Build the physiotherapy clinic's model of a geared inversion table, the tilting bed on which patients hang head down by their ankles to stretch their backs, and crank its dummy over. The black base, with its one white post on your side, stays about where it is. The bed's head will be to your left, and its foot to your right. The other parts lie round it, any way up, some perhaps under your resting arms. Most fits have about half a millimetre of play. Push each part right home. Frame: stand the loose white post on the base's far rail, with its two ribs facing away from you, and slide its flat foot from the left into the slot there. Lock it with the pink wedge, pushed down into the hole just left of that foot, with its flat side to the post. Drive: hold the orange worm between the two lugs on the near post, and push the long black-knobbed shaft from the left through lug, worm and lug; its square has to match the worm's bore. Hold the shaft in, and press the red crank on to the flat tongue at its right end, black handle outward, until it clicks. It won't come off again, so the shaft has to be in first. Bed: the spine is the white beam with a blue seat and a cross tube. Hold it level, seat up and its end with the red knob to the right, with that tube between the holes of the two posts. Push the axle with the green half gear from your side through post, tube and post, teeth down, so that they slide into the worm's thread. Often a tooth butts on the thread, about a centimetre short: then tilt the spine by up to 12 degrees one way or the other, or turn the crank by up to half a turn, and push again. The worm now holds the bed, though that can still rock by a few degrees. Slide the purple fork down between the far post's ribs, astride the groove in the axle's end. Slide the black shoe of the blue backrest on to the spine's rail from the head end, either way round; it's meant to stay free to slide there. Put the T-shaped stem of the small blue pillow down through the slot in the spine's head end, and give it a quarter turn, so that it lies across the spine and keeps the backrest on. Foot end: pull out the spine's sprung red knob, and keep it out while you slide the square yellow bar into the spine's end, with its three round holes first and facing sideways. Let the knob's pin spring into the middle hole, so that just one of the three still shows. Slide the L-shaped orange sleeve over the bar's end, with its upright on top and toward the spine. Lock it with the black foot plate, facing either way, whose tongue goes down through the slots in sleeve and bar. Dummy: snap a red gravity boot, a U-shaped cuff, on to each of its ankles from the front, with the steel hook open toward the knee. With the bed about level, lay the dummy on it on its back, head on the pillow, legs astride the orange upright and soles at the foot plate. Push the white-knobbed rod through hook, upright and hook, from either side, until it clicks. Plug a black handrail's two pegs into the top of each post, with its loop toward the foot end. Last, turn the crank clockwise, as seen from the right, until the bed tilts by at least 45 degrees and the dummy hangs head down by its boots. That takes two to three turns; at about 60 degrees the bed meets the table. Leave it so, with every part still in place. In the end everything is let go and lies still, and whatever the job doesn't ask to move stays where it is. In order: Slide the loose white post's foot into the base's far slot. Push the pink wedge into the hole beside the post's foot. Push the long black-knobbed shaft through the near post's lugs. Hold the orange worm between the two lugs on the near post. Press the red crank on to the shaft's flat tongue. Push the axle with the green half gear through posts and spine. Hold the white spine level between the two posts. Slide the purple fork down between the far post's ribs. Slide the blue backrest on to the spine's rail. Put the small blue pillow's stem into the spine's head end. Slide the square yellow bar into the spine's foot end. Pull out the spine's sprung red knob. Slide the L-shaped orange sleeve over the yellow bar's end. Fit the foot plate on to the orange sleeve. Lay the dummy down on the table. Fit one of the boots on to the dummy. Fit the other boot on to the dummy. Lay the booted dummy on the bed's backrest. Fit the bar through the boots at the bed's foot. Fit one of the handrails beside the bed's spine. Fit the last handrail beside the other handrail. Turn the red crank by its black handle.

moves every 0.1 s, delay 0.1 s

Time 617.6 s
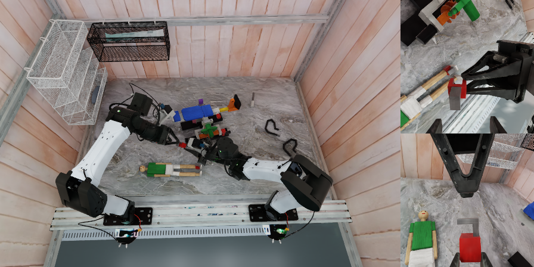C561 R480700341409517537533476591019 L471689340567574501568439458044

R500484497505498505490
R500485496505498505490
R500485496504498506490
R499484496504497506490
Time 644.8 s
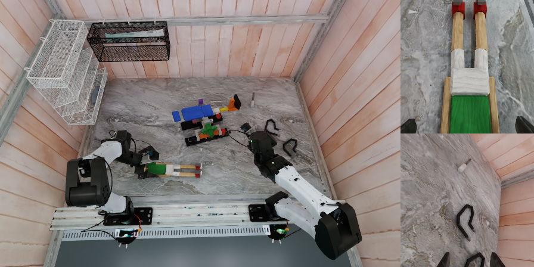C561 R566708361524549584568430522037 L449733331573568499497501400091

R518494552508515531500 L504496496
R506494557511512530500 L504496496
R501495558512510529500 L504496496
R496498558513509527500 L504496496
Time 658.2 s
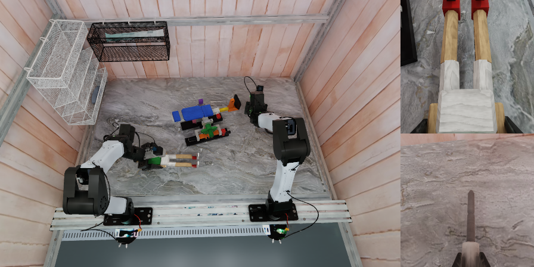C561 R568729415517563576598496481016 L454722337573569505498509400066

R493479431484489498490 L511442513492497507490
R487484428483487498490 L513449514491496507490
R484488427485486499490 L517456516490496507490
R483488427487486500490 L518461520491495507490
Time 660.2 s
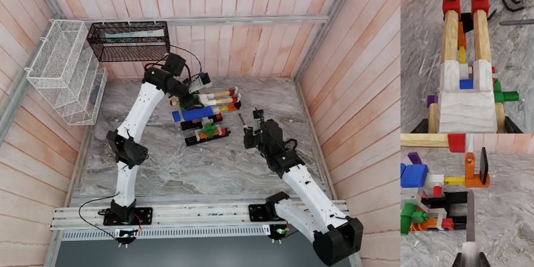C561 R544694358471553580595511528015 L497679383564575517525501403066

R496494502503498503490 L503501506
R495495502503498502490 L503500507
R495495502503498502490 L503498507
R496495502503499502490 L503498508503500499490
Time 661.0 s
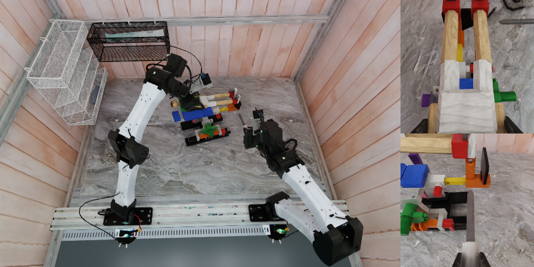C561 R544694358471553580595511528015 L497681382563576515526497404066

R496494502503499503490 L505497510505500498490
R496495501503498502490 L505497510505500498490
R496495501503499502490 L505497510505500498490
R497495502503499502490 L505495511505500498490
R497495502503499503490 L506495511506500498490
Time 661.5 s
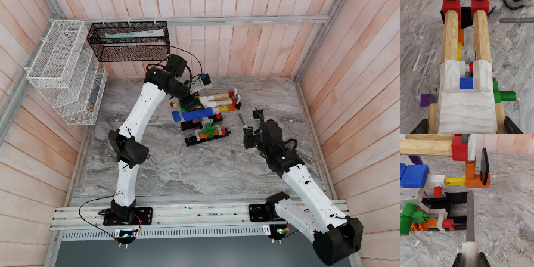C561 R544694358471553580595511528015 L497681382563577515526497404066

R497495502503499503490 L505494510505500498490
R496495501503499502490 L505496510505500498490
R496495501503498502490 L504496510505500498490
R497495501503499502490 L504496509505500498490
R497495501503499502490 L504497509504500499490
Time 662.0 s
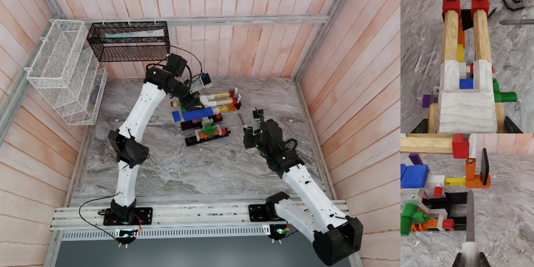C561 R544694358470552580595511528015 L497680382563576516526498404066

R497495501503499502490 L504497508504500499490
R497495501503499502490 L504496508504500499490
R497495501503499502490 L504498508504500499490
R497495501502499502490 L504498508504500499490
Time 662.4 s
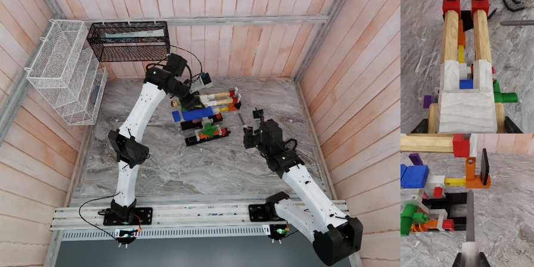C561 R543694358470552580595511528015 L497680383563576516526498404066

R497495501502499502490 L503498508504500499490
R498496500 L503498508504500499490
R498497500 L504498508504500499490
R498497499 L504498508504500499490
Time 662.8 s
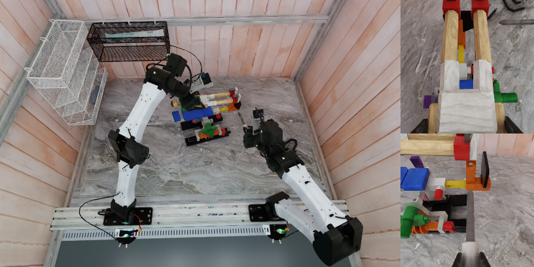C561 R543693359470551581595511528016 L497680383563576516526498404066

R498498499 L503498508504500499490
R499498499 L503498508504500499490
R498498499 L505496510506498498490
R498498499 L507495511508497498490
R498498499 L508496513509496497490
R498498499 L508488513512496496490
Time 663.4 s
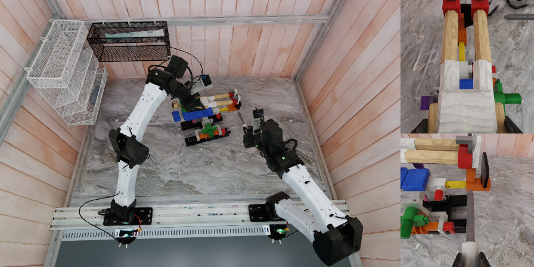C561 R543693359470551581595511528016 L498685384562577515528497404066

R498498499 L507483511512497496490
R499498499 L506482510511498496490
L506483509510499497490
L505485507510499497490
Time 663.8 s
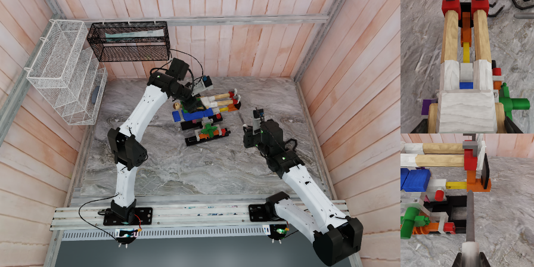C561 R543692358470550581595511529016 L498687385562576518530499405066

L504483506509499497490
L504481505509499497490
L504478506509499497490
L504478506509499497490
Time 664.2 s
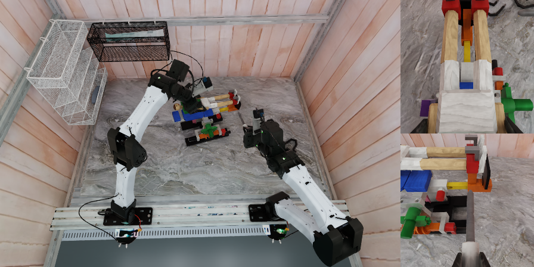C561 R543692358469550581595512529016 L498688385562576519530499405066

L500484503506500498490
L497490501503501499490
L497490501503501499490
L498489501503501499490
L501488501504501499490
L501487503505501498490
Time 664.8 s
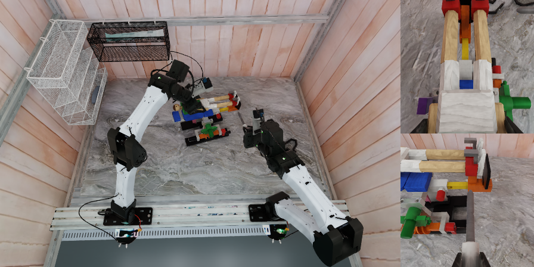C561 R543692358469550581595512529016 L498689384562577517530498405066

L502487504505501498490
L502487504505501498490
L502487504505501498490
L502486504506501498490
L502486504506501498490
L502487504505501498490
L502488504505501498490
L502487504505501498490
L502489504505501498490
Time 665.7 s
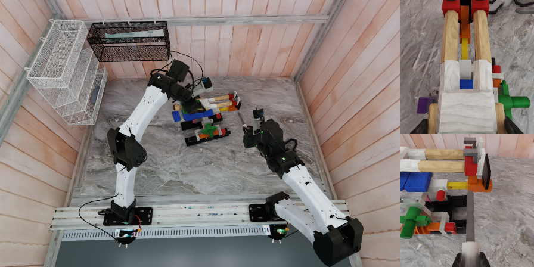C561 R543692358469550581595512529016 L498688384562577517530498405066

L502489504505501498490
L502490504505501498490
L502490504505501498490
L502490504504500498490
L502490504504500498490
L502490504504500498490
L502490504504500498490
L502489504504500498490
L502490504504500498490
L502491503504500498490
L501493503504500499490
L501493503503500499490
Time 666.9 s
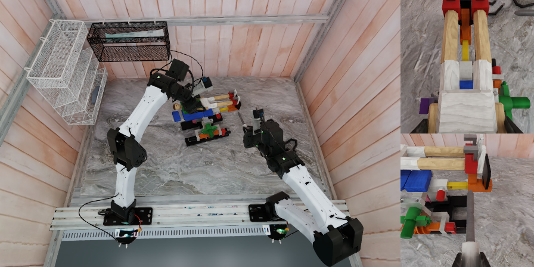C561 R543692358469550581595512529016 L498687384562576518530499404066

L501493502503500499490
L501493502503500499490
L501493502503500499490
L501493502503500499490
L501493502503500499490
L500493502503500499490
L500494502
L500494501
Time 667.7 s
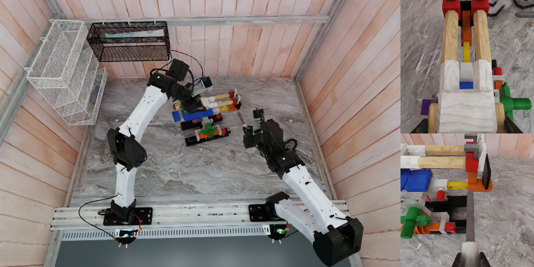C561 R543692358469550581595512529016 L498687385562576519530499404066

L500495501
L499495500
L499495500
L500495500
L500495500
L499495500
L499495500
L501500498
L503506496503500500490
L503509497
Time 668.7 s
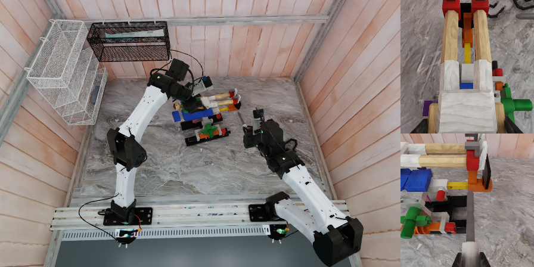C561 R543692358469550581595512529016 L498687385563575520530500404066

L503510499
L505509501
L505509501
L503508499
